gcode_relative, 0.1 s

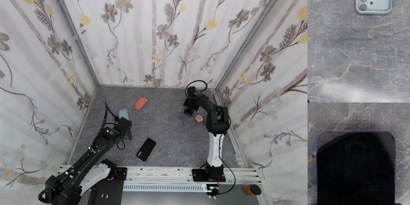R 507 -275 33, 33 -22 -92, -50 -86 2, 71. L 191 255 132, 39 12 -91, 26 -97 -2, 95. Camera -109 72 891, 60 -3 -80, 1 -100 4

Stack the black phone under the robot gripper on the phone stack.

T1 G91 G1 X0.0 Y0.0 Z-0.3 A0.0 B0.0 C0.0 S95.0
T2 G91 G1 X0.1 Y-10.8 Z-2.1 A-0.5 B-0.5 C-2.0 S95.2
